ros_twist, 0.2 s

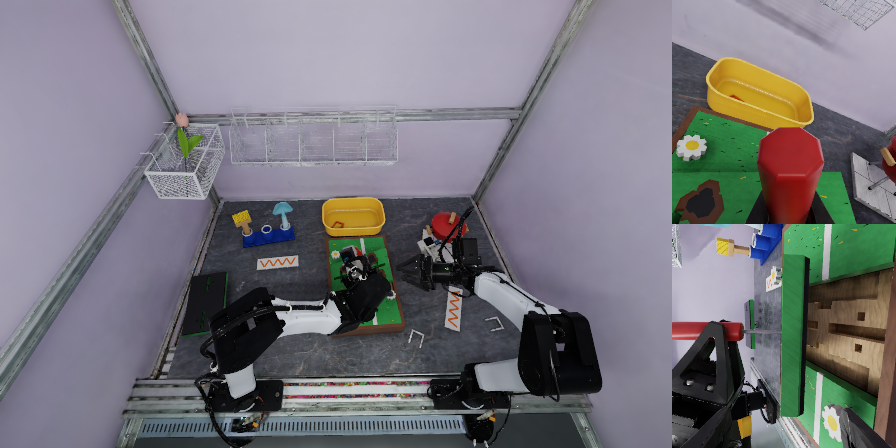R 294 -144 146, 25 89 -38, 2 -40 -92, 63. L 326 -22 173, 97 -6 -22, 4 -90 43, 20. Camera -118 54 877, 64 0 -77, -1 -100 -1

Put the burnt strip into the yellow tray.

right_twist: {linear: {x: 0.019, y: 0.049, z: -0.027}, angular: {x: 0.01, y: 0.00, z: 0.01}}
right_gripper: {position: 0.064}
left_twist: {linear: {x: 0.000, y: 0.000, z: 0.000}, angular: {x: 0.00, y: 0.00, z: 0.00}}
left_gripper: {position: 0.000}
